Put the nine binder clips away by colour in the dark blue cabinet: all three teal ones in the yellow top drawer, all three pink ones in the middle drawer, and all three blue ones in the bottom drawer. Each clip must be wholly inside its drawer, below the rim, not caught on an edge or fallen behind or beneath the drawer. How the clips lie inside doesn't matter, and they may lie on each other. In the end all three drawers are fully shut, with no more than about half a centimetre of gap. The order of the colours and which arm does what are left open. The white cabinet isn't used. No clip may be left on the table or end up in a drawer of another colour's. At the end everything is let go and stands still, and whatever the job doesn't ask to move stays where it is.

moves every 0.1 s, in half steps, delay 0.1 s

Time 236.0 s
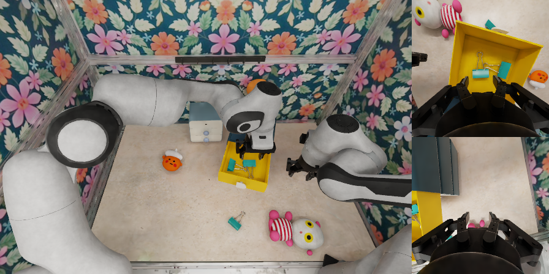C549 R587679351504599512596500471051e632558254 L543666369501600501400501503062e435576317

L469438416498524501500
L458472384498528501500e440452446
L456482380500528500500e435460449
L461510384497530499500
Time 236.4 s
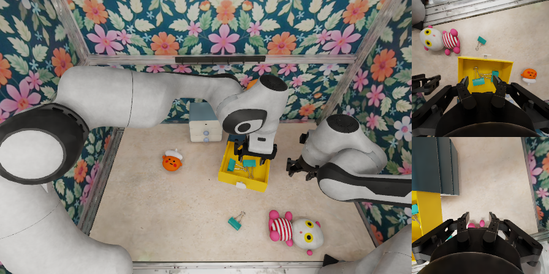C549 R587679351504599512596500471051e632558254 L536657348500600501403500523062e427568308

L460534392499530498500
L471576415499530498500
L478602437501532497500
L487620457499530498500
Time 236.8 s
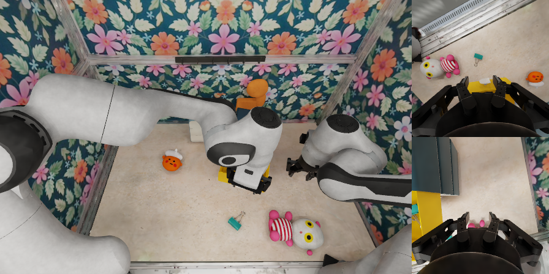C549 R587679351504599512596500471051e632558254 L529671330500600501411500546062e421567306

L492622465499530498500
L494616473500528500505
L496614472500526500505
L497590479499520498500
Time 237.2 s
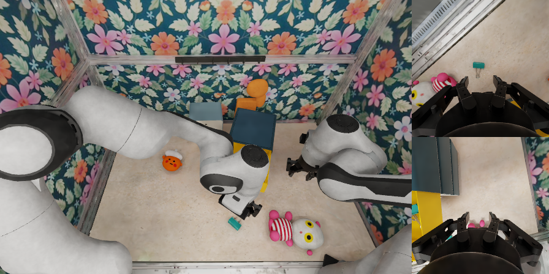C549 R587679351504599512596500471051e632558254 L527695323500600500423499564067e426571312

L498570485499516498500
L499532498500508500500
L502512499
L505496502
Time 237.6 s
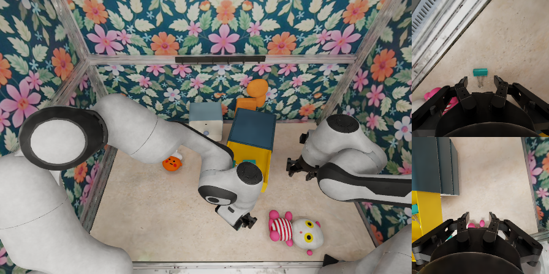C549 R587679351504599512596500471051e632558254 L527704321500600500428500569067e430575317

hold
hold
hold
L500510500512500489500
L500522500522500478500
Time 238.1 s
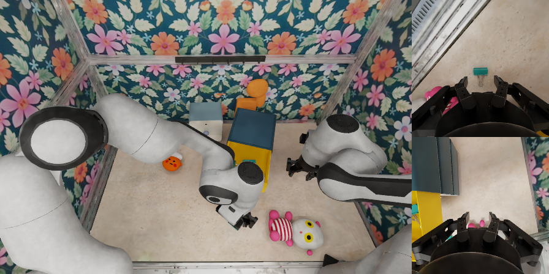C549 R587679351504599512596500471051e632558254 L528704322502600503427500569067e432573315

L496538497533500468500
L498538501532498471500
L504528503523500476500
L504536500515502485500
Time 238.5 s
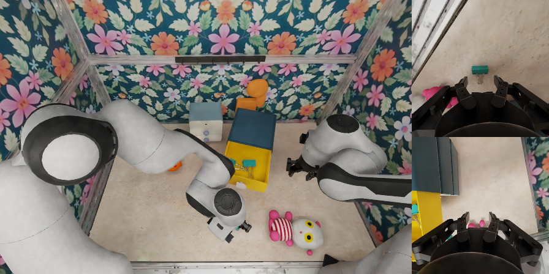C549 R587679351504599512596500471051e632558254 L527711321522594524427500569067e437572312

L502546503509500488500
L502550503505500493500
L503540501e498542547
L505518504502500499460e498522524
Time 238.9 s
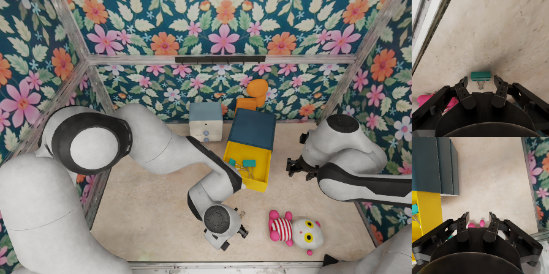C549 R587679351504599512596500471051e632558254 L527719321526593527427500569067e439576317

L503508501500500500460
L502500499500500500460
L500498500500500500460
L499482498500500500460
